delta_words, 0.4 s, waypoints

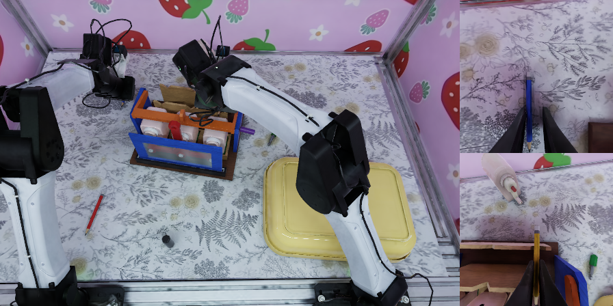R -7 589 473, 9 81 57, 99 0 -16, 7. L -295 681 566, 6 87 50, 99 0 -12, 23. Camera 696, 2 88 47, 100 -3 0

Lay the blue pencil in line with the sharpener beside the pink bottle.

R close 7 L up 2 away 2 tipaway 0 open 1
